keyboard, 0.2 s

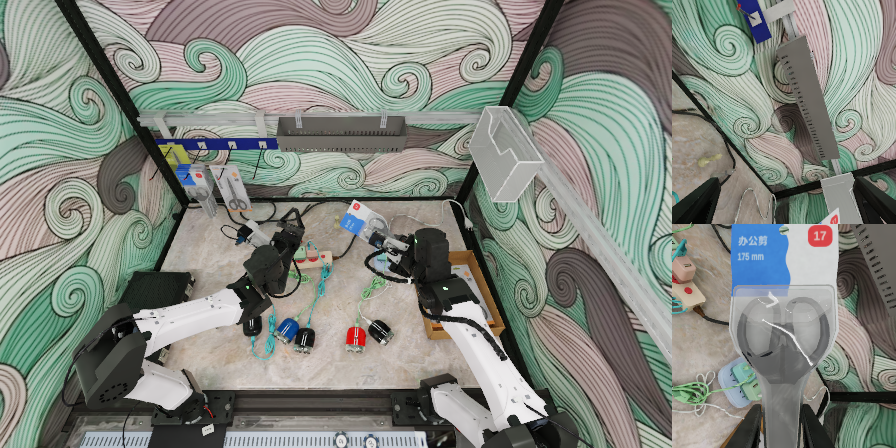R 150 622 451, -25 47 85, 49 -69 53, 29. L -130 585 491, 10 -1 99, 38 -92 -5, 95. Camera 883, -1 77 64, 100 1 0

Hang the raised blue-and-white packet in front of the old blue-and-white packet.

R> a22 f4 w8 i4 q3 l2 x6 L> d8 r1 w11 q1 l1
